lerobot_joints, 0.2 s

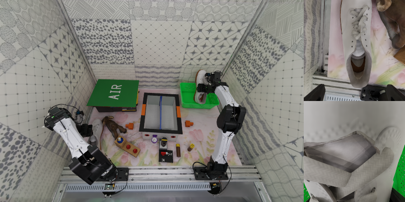R joints -7 125 117 -41 -6 -3, 579 -358 175, 65 3 -76, -2 -100 -6, 76. L joints 47 74 76 -82 6 38, 173 460 200, 18 2 -98, 14 -99 0, 85. Camera -132 80 886, 63 -2 -77, -1 -100 2
{"right_j1.pos": -6.6, "right_j2.pos": 124.6, "right_j3.pos": 116.6, "right_j4.pos": -41.1, "right_j5.pos": -6.4, "right_j6.pos": -2.6, "right_grip.pos": 84, "left_j1.pos": 46.7, "left_j2.pos": 74.3, "left_j3.pos": 75.9, "left_j4.pos": -82.5, "left_j5.pos": 6.3, "left_j6.pos": 37.8, "left_grip.pos": 94}

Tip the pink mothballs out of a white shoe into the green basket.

{"right_j1.pos": -6.9, "right_j2.pos": 121.7, "right_j3.pos": 112.0, "right_j4.pos": -28.0, "right_j5.pos": -6.8, "right_j6.pos": -2.0, "right_grip.pos": 39, "left_j1.pos": 46.7, "left_j2.pos": 74.3, "left_j3.pos": 75.9, "left_j4.pos": -82.5, "left_j5.pos": 6.3, "left_j6.pos": 37.8, "left_grip.pos": 94}
